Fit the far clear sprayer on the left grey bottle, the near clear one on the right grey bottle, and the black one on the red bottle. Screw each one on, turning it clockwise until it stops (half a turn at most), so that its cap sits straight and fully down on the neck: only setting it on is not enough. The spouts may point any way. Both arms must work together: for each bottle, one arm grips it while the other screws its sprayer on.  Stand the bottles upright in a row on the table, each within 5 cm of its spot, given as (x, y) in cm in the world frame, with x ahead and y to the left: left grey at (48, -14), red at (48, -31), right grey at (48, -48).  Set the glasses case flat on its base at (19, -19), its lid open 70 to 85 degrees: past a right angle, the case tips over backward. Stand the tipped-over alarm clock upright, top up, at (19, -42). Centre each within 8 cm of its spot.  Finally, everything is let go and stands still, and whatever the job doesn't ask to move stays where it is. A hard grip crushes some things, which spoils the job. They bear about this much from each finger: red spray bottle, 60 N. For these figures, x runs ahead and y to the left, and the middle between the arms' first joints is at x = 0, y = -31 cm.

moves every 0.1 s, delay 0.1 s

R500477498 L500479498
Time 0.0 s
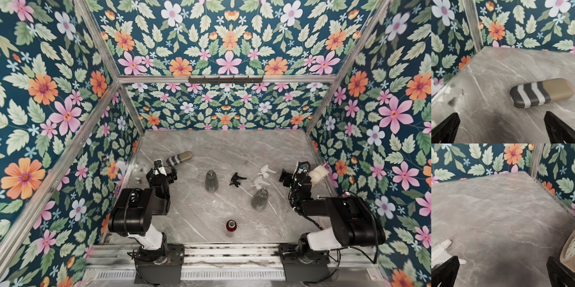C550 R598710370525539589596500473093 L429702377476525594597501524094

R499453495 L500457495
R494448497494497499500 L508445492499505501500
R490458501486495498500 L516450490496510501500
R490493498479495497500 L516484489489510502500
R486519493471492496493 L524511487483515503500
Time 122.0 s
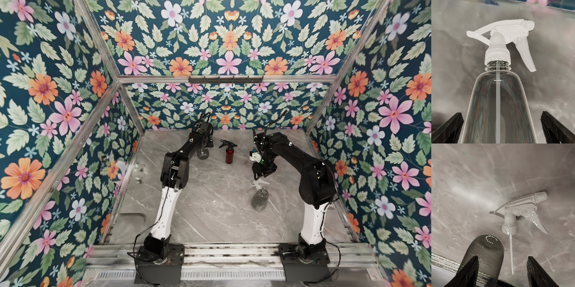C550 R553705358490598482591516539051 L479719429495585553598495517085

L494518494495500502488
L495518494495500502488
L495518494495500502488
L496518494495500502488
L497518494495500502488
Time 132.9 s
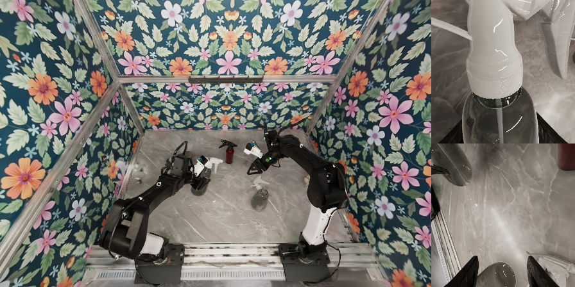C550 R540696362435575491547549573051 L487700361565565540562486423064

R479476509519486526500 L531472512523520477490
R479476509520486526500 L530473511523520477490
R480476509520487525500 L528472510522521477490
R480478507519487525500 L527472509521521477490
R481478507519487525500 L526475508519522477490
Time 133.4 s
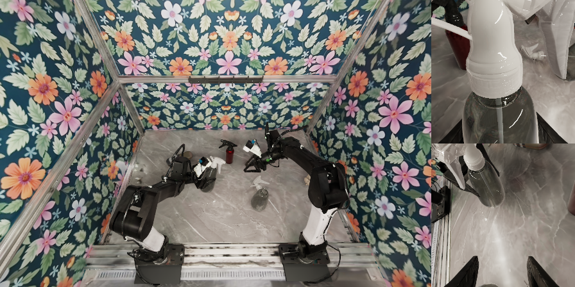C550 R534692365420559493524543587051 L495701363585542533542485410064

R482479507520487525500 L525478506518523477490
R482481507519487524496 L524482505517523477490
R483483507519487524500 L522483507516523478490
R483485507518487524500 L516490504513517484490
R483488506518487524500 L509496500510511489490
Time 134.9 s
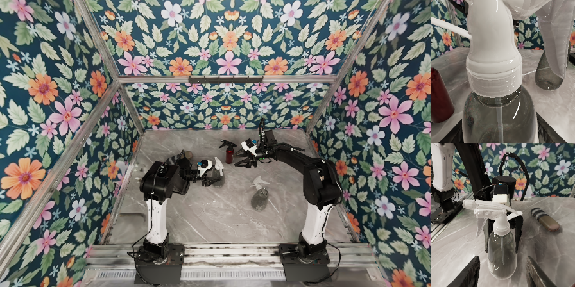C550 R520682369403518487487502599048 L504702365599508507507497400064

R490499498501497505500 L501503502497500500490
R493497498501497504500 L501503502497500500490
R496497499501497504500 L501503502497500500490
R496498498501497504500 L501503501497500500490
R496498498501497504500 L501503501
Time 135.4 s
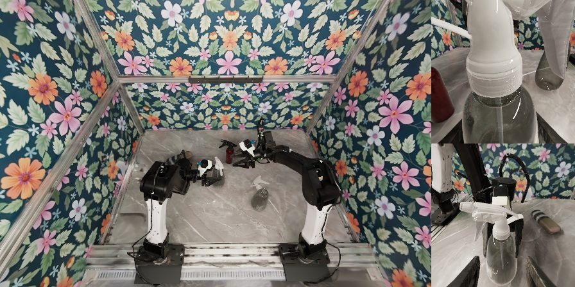C550 R518683369402517486487502599048 L504702365599508507508497400064

R497498497501497503500 L501503500
R497499497500497503500 L501503500
R497499496500497503500 L500503500
R497499496500497503500 L500503500
R497499496500497503500 L500503500
R497499496500497503500 L500503500
R497498497500497503500 L500503500
R497498497501497503500 L500503500
R497499496501497503500 L500503499
R497499497500497503500 L500503499
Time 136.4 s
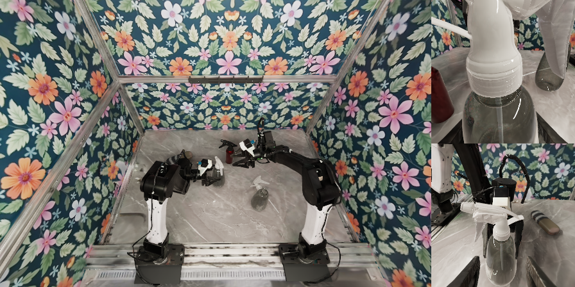C550 R518683370402517487487501599048 L504702366599507507507496400064

R497498496500497503500 L500503499
R497498496501497503500 L500503499
R497498497501497503500 L500503499
R497499497501497503500 L500503499
R497498496501497503500 L500503499
R497498497501497503500 L500503499
R497499497501497503500 L500503499
R497499497501497503500 L500503499
R497498497501497503500 L500503499
R497498496501497503500 L500503499
R497498496501497503500 L500503499
R485505493501497504500 L500503499
R473510490502498506500 L500502499
R464512488503498506500 L500502499
R461506492505500506500 L500502499
R465499501507501505500 L500502499
R470500504505502504500 L500502499
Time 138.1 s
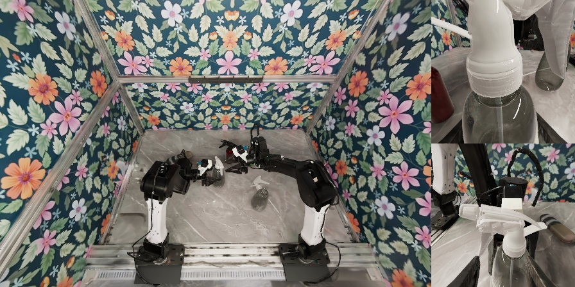C550 R508687364402513483483501599048 L504702366599507507507496400063

R473502505503503503500 L500503499
R473502503502502502500 L501503499
R475502500503501501500 L502503498
R480502500503501501500 L504503498
R483503501503501501500 L505503498
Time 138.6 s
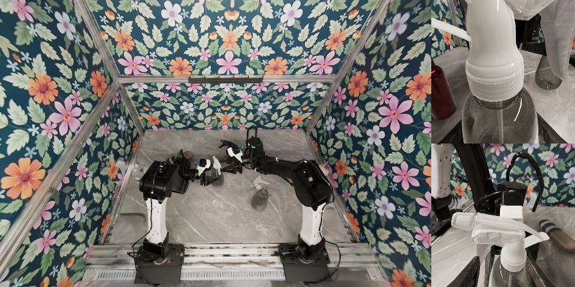C550 R503686364402511484484501599048 L502702366600507507507495400063

R484503501503501501492 L506503498
R484503501504501501492 L506503498
R485503501504501501484 L507503498
R486503499503500501484 L507503498
R486503498503499501484 L507503498
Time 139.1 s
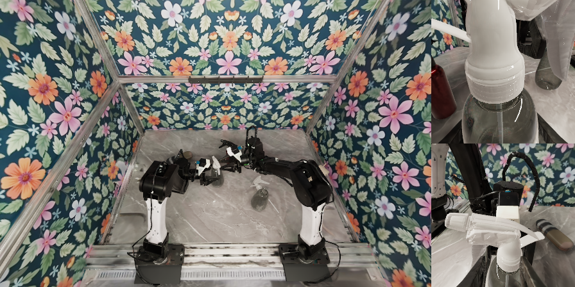C550 R502686366401512488488500599032 L502702366600507507507495400063

R487503494502497501484 L506503498
R487503492501496502485 L506503498
R487503491501495502488 L506503498
R487503491501495501491 L507503498
R487504490501495501494 L507503498
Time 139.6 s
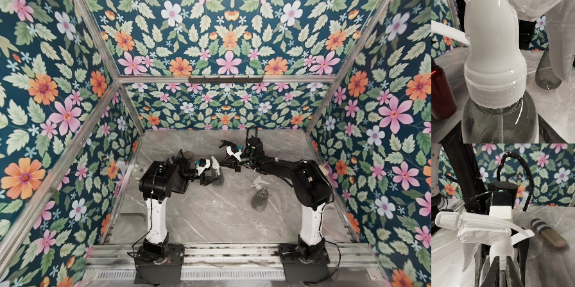C550 R502686367401512491491498600003 L502702366600507507507496400063

R487504490501495501500 L507503498
R488504490501495501500 L507503498
R488504490501495501500 L507503498
R488507490500497501500 L507503498499496501490
R488509490499499500500 L507503499499492501490
R488512490498501499500 L506503499499489501490
R488515491497503498500 L506502500498487501490
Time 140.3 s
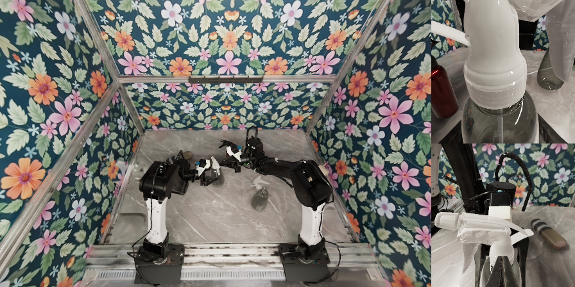C550 R502686367401512491491498600000 L502702366599507511511497401063

R488516491496505498500 L506502500498487501490
R489519490494506497500 L506502500497486501490
R489519490494504496500 L506502500497490501490
R489520490493503496500 L506502500496490501490
R489522489492504496500 L506502499496490501490
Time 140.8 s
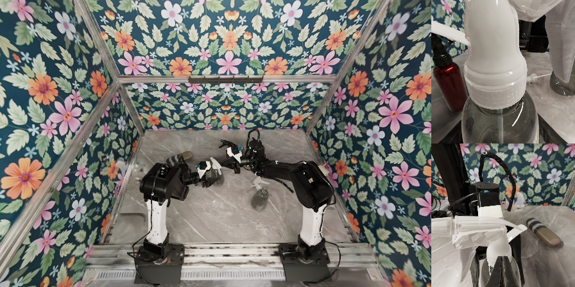C550 R502686368401512498498497600000 L502702367596506526526498403063

R490522487492504496500 L506502498497489501490
R490523487492504496500 L506502498497489501490
R489523487492504495500 L506502498497489500490
R489523486492504495500 L505502498497488500490
R490523486491504495500 L505502497497488501490
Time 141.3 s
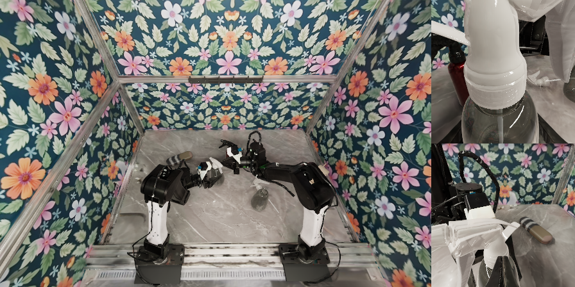C550 R501687369401512507507497600000 L502702368591506541541498409063

R490523485491504496500 L505502497496489501490
R490523485492501496500 L505502496496493501490
R490523484492499496500 L506503495496497500490
R490522483492497496500 L506504494496500501490
R490522482492496497500 L506504494496501501490
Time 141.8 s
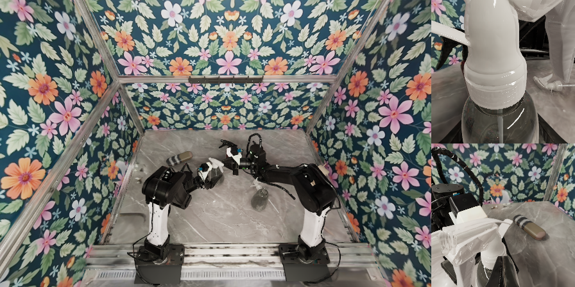C550 R501687369402513515515497599000 L502702369585506552552498415063

R490522482492495497500 L507504493496502501490
R491522481492495497500 L507503493497502501490
R490522481492495497500 L507503493497503501490
R490522481492495497500 L507504493497503501490
R490521481492495497500 L507504493497503501490
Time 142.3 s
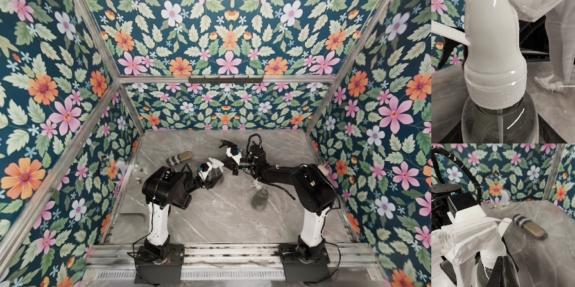C550 R501687370402513516516498599000 L502702369585506553553498415063

R490521481493494497500 L507504493497503501490
R490521481493494497500 L507503493497503501490
R490521481493494497500 L507504493497503501490
R495517483494495498500 L507504492496509503490
R499513485496495499500 L507504492496516506490
R503510487497495500500 L508504491496522507490
R506506488498495501500 L509504489497525509490
R503504487498495501500 L508505489497520507490
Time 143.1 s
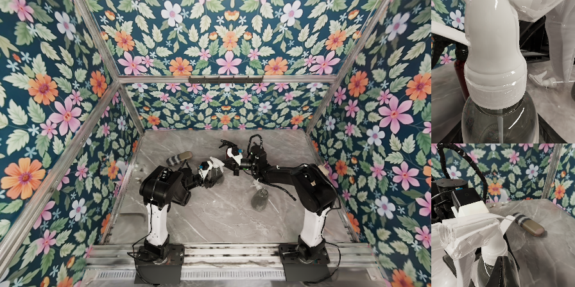C550 R503689370402514517517499599000 L503703369590510543544497410063

R503497489501493502514 L506505488498519507490
R504493491502493503506 L505504488498517507490
R505491492503492503500 L504503489498517506490
R502490491504493504500 L503503490497513505490
R504491492504488503508 L502504488497515505490
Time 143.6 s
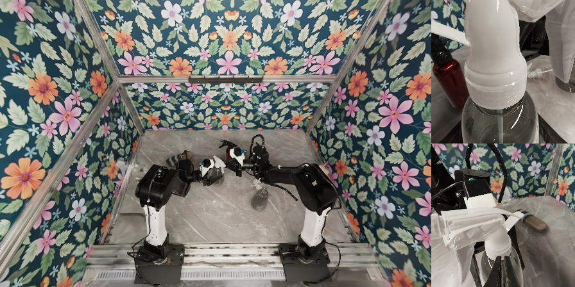C550 R505690369402514514514502599002 L504703369595516525526500403063

R505491492505483503508 L502504488497517506490
R504491493505483503506 L501504489496515506490
R504493495505480503510 L500504488496511505490
R505502494503478501510 L498505488497506503490
R504506495502482501535 L498504489497504502490
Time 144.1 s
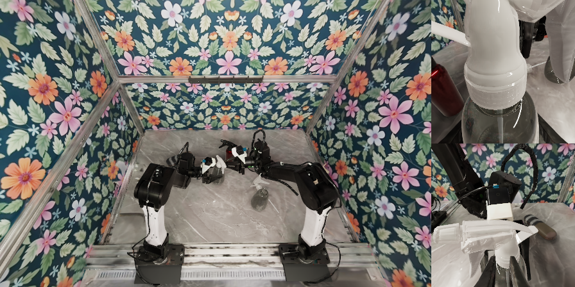C550 R507686367401512498498499600017 L505703368597521511511501401063

R504507494501488501531 L498504490497502502490
R502507492500492501517 L498504491496501502490
R500505496501495501500 L498504492496501502490
R500504499501496501500 L498504493496501502490
R499502501502497502500 L498504493496501502490
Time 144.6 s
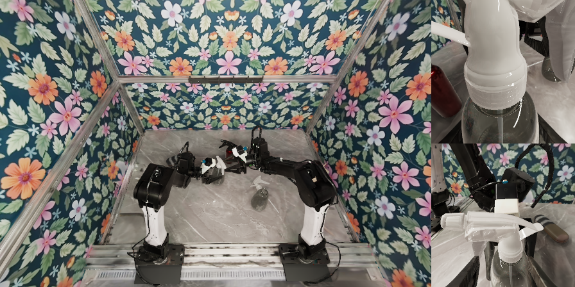C550 R508688365402513488488500599049 L505703368597521509509502400063

R499501501502497502500 L498504493496500501490
R499501502502497502500 L498504493496500501490
R499501502502497502500 L498504493496500501490
R499501502502498502500 L498504493496500501490
R499501503502498502500 L498504493496500501490
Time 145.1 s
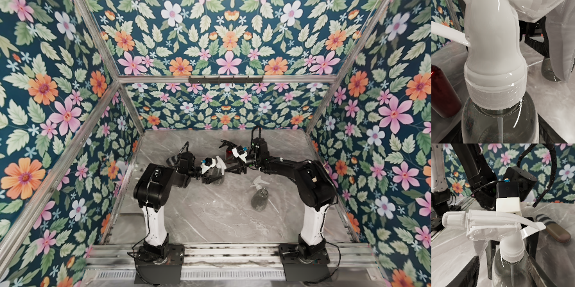C550 R508688365402513487487500599049 L505703368597521509509502400063

R499501503502498502500 L498504493496500501490
R499501503502498502500 L498504493496500501490
R499501503502498502500 L498504493496500501490
R499501503502498502500 L498504493496500501490
R499500503503498502500 L498504493496500501490
R500498502503499502500 L498504493496500501490
R500497501503499502500 L498504493496500501490
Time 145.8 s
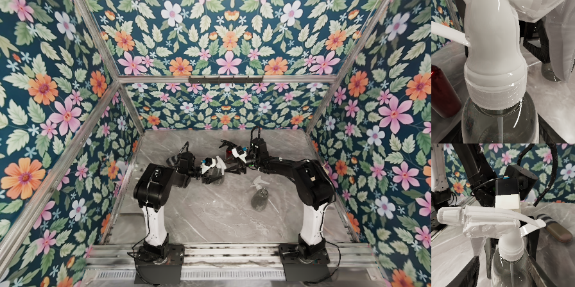C550 R508689365402512486486500599049 L505703368597521509509502400063

R500497501 L498504493496500501490
R500498501 L498504493496500501490
L498504493496500501490
L498504493496500501490
L498504493496500501490
R495499503501498500500 L498504493496500501490
R489498504501496500500 L498504493496500501490
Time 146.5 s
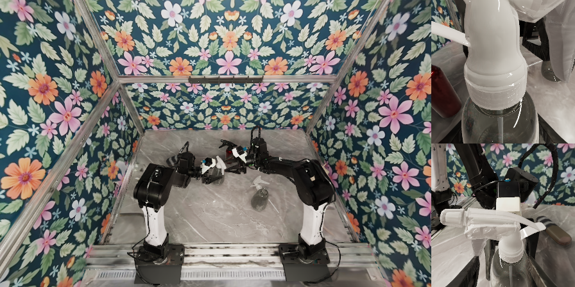C550 R508688366402511485485498599049 L505703368597521509509502400063

R485499502500497500500 L498504493496500501490
R486502497 L498504493496500501490
R486504492498498499500 L498504493496500501490
R488503494 L498504493496500501490
R489501496 L498504493496500502490
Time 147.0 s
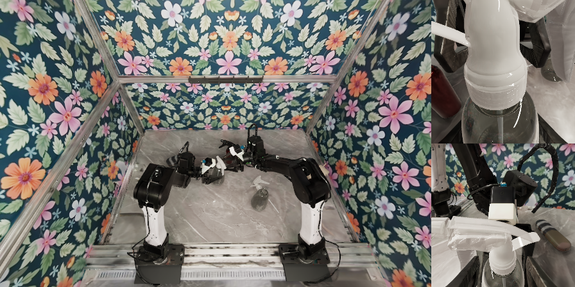C550 R505688367402511483482496598049 L505703368597521509508502400063

R488500497 L498504493496500502490
R487499498 L498504494496500502490
R485499498 L498504494496500502490
R487499498 L498504494496500502490
R489499498 L498504495496499502490
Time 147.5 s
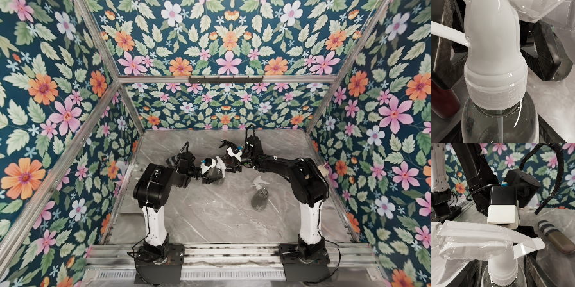C550 R502688367402511482481497598049 L505703367597521508508502400063

R492499498 L498504495496499502490
R493500498 L498504495496499502490
R494500498 L498504495496499502490
R494500498 L498504495496499502490
R494500498 L498504495496499502490
R494500498 L498504495496499502490
R494500498 L498504495496499502490
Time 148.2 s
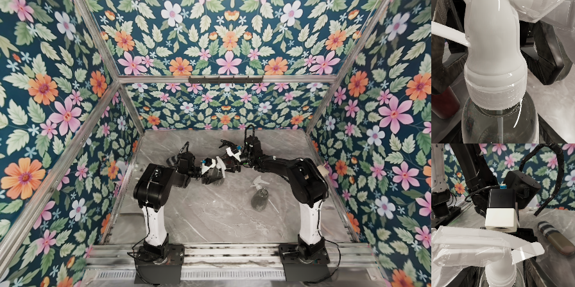C550 R501688367402511482482497598049 L505703367597521508507502400063

R494500498 L498504495496499502490
R495500498 L498504496496499502490
R497500498 L498503496496499502490
L498503496497498502490
L498503497497498502490
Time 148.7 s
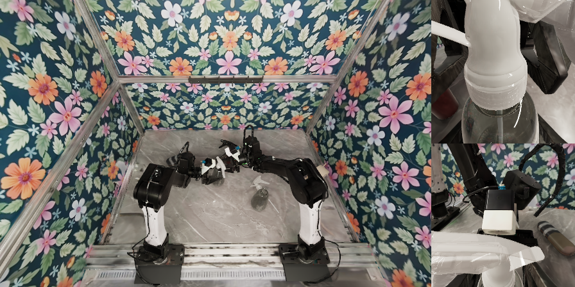C550 R500688366402511483483497598049 L505703367598521507506502400063

L498503497497498502490
R501500497 L497503497497498502490
R502500496 L498503497497498502490
R502500496500500500492 L498503497497498502490
R502500496500500500492 L498503497497498502490
R503500496499500500484 L498503497497498502490
R504501498499500500484 L498503497497498502490
R505501498499500500484 L498503497497498502490
R505499500500501500484 L498503497497498502490
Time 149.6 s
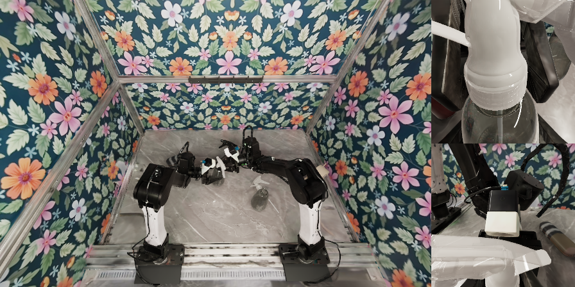C550 R499688365402511482482498598031 L505703367598521507506501400063

R504499500501501500492 L498503496497499502490
R504500500501501500492 L498503496497499502490
R505502500500503499492 L498503497497495502490
R505504500499505499490 L498503497497492502490
R505506500498506498490 L498503498497488502490
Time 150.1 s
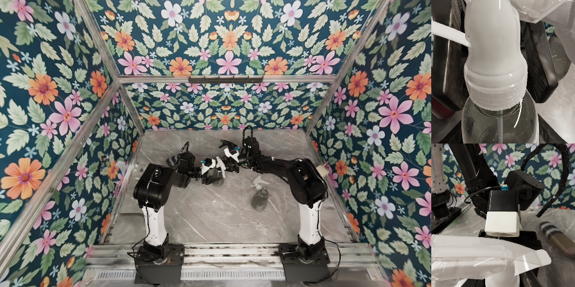C550 R499688365402511482481498598030 L505703366598521507507502400063

R506508502497508497490 L497503501496485502490
R506510504496510496490 L497503504496484502490
R506512507495513495490 L497503507496482502490
R500500500500500500490 L500500500500500500490
R500500500 L500500500500500500490
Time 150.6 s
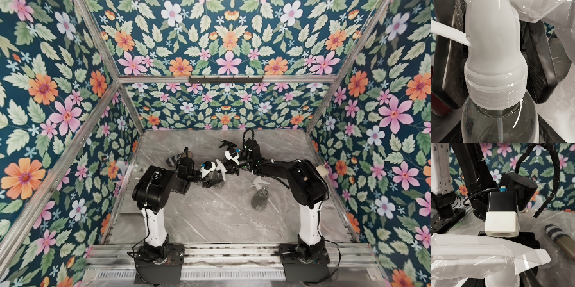C550 R499688362403509479479498598030 L505703363597519512512502401063

hold
hold
hold
R500501501500501500514
R500501501501501500513
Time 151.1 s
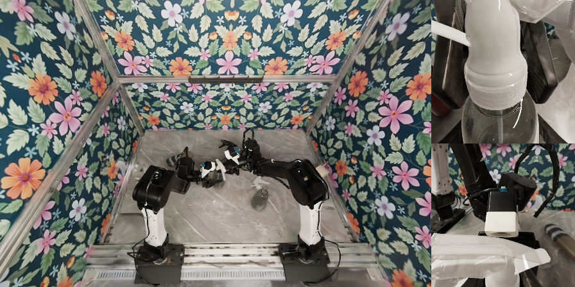C550 R499688362402509480480498598031 L505703363597519512512501401063

R500501501501501500510
R501500501
R501500500
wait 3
R512499503
R522498505
R534492507
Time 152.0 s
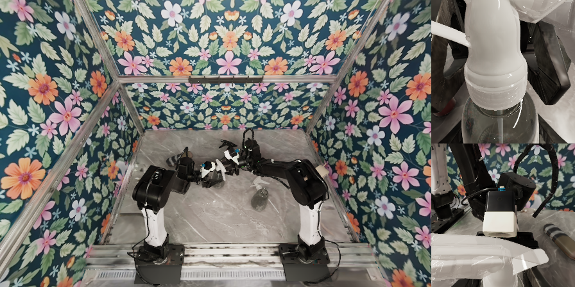C550 R499688362402510481480497598042 L505703363597519511511501401063

R543485508
R547474506 L500488500
R546463504 L500476500
R536471498496501497500 L496466505500495500490
R528486491490504492500 L494457510502492499490
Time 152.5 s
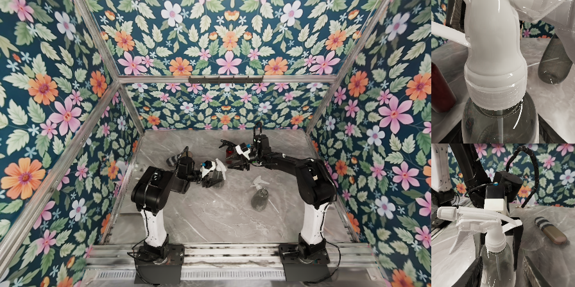C550 R513684368402511484483497599042 L505703363597522514514497401063

R522501486484508488500 L490459519506486498490
R519508489482511485500 L486463525508482497490
R519510492482513483500 L483471529509479497490
R520512492481514482500 L480473533510477496490
R522513494480515481500 L480467537513475496490
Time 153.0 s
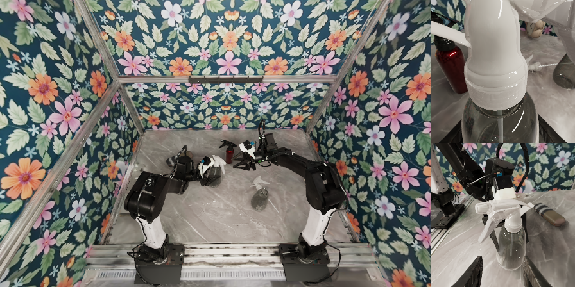C550 R519683366403523490493512599042 L500702368590530531535491407063

R524515493479515481500 L479465539515474496490
R524515493479515481500 L477467538514473496490
R524514493479515480500 L477468538514473496490
R524512493480515480505 L477470537513473496490
R523509494481515480505 L478471537512473497490
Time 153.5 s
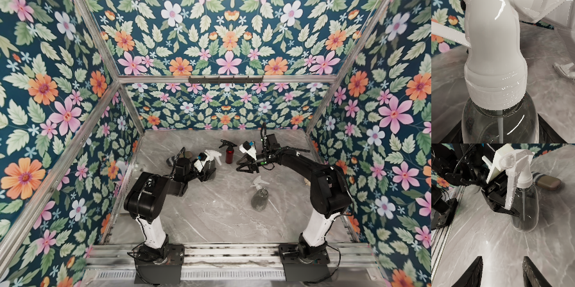C550 R525689364410543497513533594043 L493702379574531559563496423063

R524506495482515480500 L478472536512473496490
R524505495483514480500 L480474535511474496490
R524505494483514480500 L478477537511473497490
R524506493483513479500 L477479538510473497490
R524508492483513479500 L481488531509478497490
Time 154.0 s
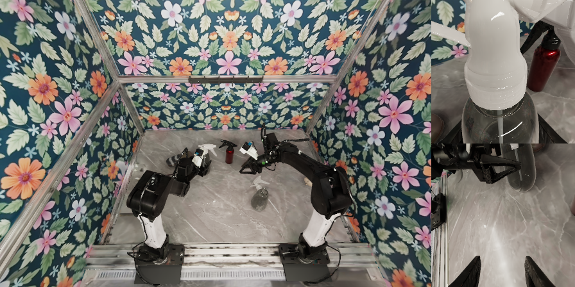C550 R530693363422563500535544582046 L485702390550531581585500447063

R525510492483513478500 L486496524508484497490
R525515490482513477500 L491503515507491497490
R524518489481512476500 L495509509505495497490
R524520488481511476505 L498508504502498498490
R525520487482511475505 L500507501
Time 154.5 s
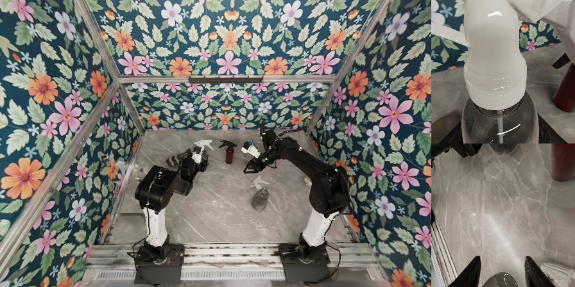C550 R537696363440580498557544569047 L482703398536522591593502463063

R525517487483510476500 L500505499498501500526
R523514487485509478500 L501504499498501500526
R521512488487508481500 L502500499499501500518
R517509488489506486500 L504484503505502498500
R516507488491505487500 L506474505508503496500
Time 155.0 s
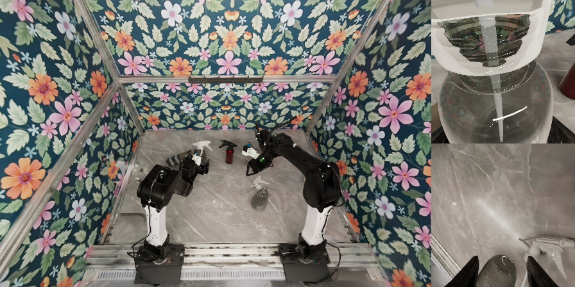C550 R542701362460591491572537558051 L480710396532531589594502465088

R514506490491504488500 L507471506510503495500
R514507490491504487500 L507469506510503495500
R515507490491505486500 L507467507511503495500
R514507489491504488500 L507467507511503495500
R512504490493504491500 L507466507511503495500
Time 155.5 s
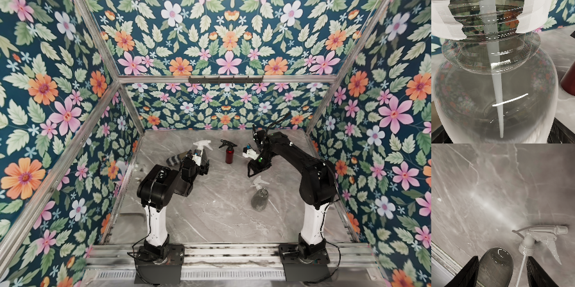C550 R544703361472595487579531553051 L480711396532533589594502465088

R510502491494503494500 L507466507511503495500
R508500491495502496500 L507466507511503495500
R507500491495502497500 L507465507512503495500
R506500492495502498500 L508465507512503495500
R506500492495502498500 L507465507512503495500
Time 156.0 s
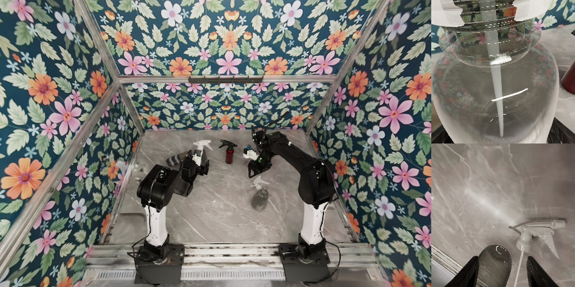C550 R546704361475596486581528552051 L480712396532534589594502466088

R506500492495502498500 L508465507512503495500
R506500492495502498500 L508465507512503495500
R506500492496502498500 L508465507512503495500
R506500492495502498500 L508465507512503494500
R505500493496501498500 L508465507512504494500
R505500494496501498500 L508465507512503495500
R504500495497501498500 L507465507512503495500
R504500495497501498500 L507465507512503495500
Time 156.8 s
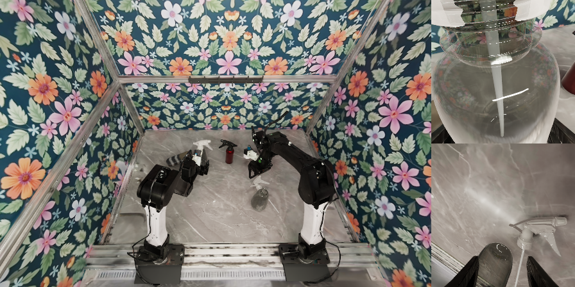C550 R546704360476596484581529551051 L479712396531534589594502466088

R504500496497501499500 L507465507512503495500
R504500496497501499500 L507465507512503495500
R504500496497501499500 L507465507512503495500
R504500496497501499500 L507466507511503495500
R504500496497501499500 L506470506510502495500
R503500496 L504478505507502497500
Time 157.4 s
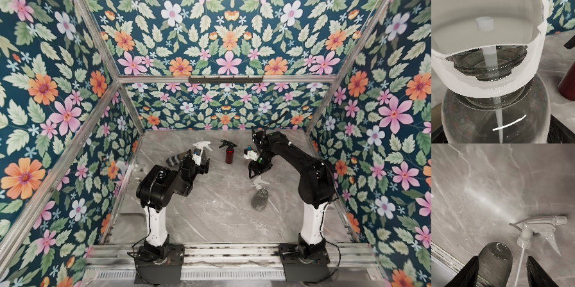C550 R546704360476596484581529551051 L480708396533529590593502465088

R502501497 L503485504505501498500
R501500498 L503487504504501498500
L503487504505501498500
L502487504504501498500
L502487504504501498500
L502488504504500498500
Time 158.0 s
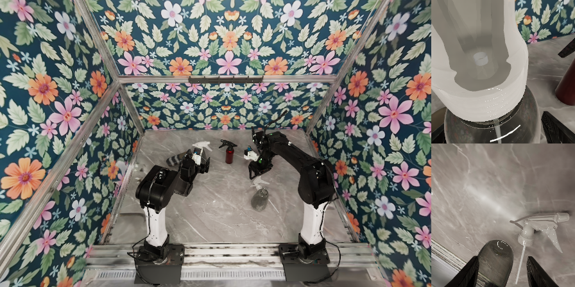C550 R547704359477596482581529550051 L481706397535527590593502464088

L502488504504500498500
L502488504504500498500
R506505498498501492500 L496488490504500498500
R511509495496501485500 L491488476504500498500
R511508496496501486500 L491489477504500498500
R513510493496499482500 L490489474504500498500
R516509491496499479500 L490489472505500498500
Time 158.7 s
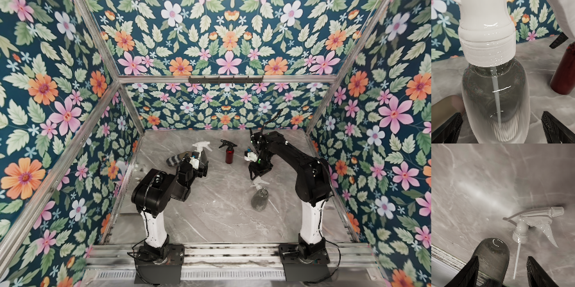C550 R549706359486597479585523548051 L479706390535527590593501464088

R514507493497499483500 L491491476504501498500
R516508492497499481505 L499489474505501499500
R518508492497498479505 L506488471506502499500
R515506494498498482500 L505491473505501499500
R511504495498498487500 L515491475506501499500
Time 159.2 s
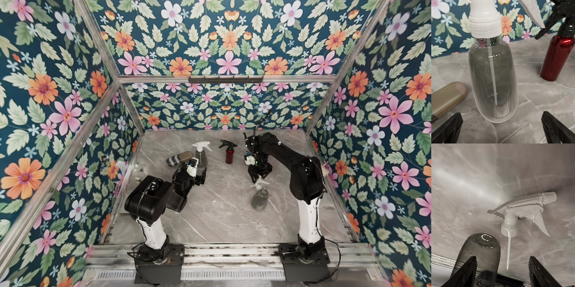C550 R552710356507596474587507548055 L477705377537526589592502461088

R509500496499499493500 L522490480507500499500
R506498498500500496500 L530491475508501499500
R504498498500500497500 L529492475508500499500
R504498498 L526493476508499499500
R504498498 L525496477506498499500
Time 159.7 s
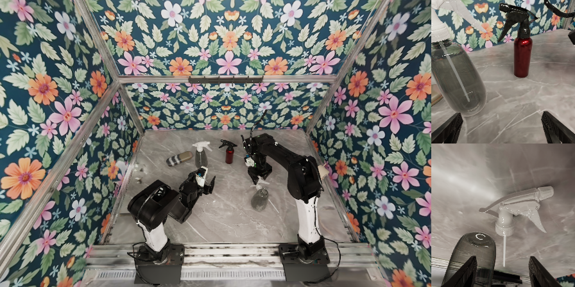C550 R554711356513595473587502549055 L490703366544521587589505454088

R504498498 L525499476505498499500
R503498498 L524499476505498498500
R503498498 L523501476505498498500
R502498498 L523501477504498497500
R501499499 L524499477504497497500
